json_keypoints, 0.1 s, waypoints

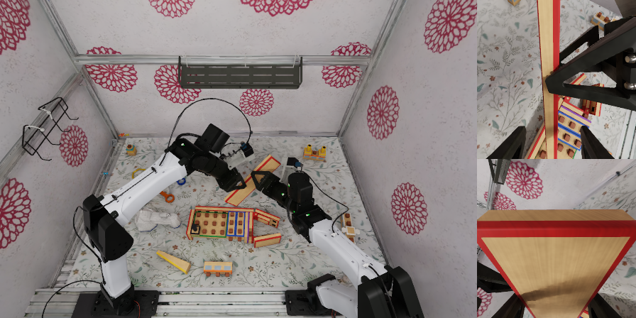R 337 -130 220, 77 57 -28, 15 -59 -80, 63. L 317 -59 237, 15 -59 -79, -91 -40 13, 55. Camera -130 -65 890, 63 1 -77, 0 -100 -1
{"right": {"points": [245.3, -199.1, 253.5, 331.4, -105.9, 252.5, 343.6, -154.7, 186.6]}, "left": {"points": [298.5, 11.9, 332.0, 282.7, -74.5, 242.0, 350.8, -44.0, 232.2]}}

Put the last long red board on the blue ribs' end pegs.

{"right": {"points": [244.7, -198.3, 252.7, 334.0, -117.2, 236.0, 340.2, -141.8, 202.4]}, "left": {"points": [304.9, 3.2, 316.6, 288.4, -82.6, 226.0, 357.1, -52.0, 216.2]}}
